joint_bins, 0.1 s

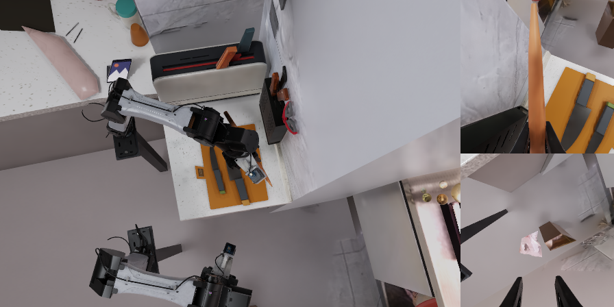R joints -25 84 74 -75 -6 -83, 251 -326 169, 13 6 -99, 84 -53 8, 36. L joints -29 105 104 -52 2 40, 416 -13 243, 50 -32 -80, -84 -40 -36, 16. Camera 302 -201 1382, 4 19 -98, 98 -20 0

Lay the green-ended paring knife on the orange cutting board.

127 128 128 128 128 128 98 127 136 132 125 127 133 6
